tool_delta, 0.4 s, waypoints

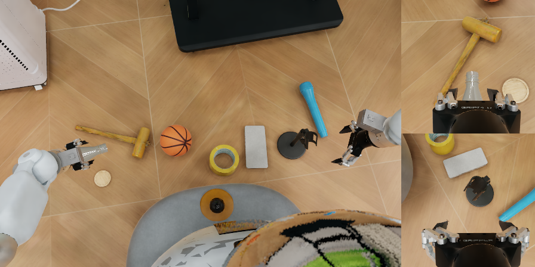R 433 1031 311, -24 97 9, 36 0 93, 102. L -394 1149 332, 15 90 41, 31 35 -89, 61. Camera 1244, 0 94 33, 100 0 0

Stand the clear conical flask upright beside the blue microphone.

L502503573500500500499
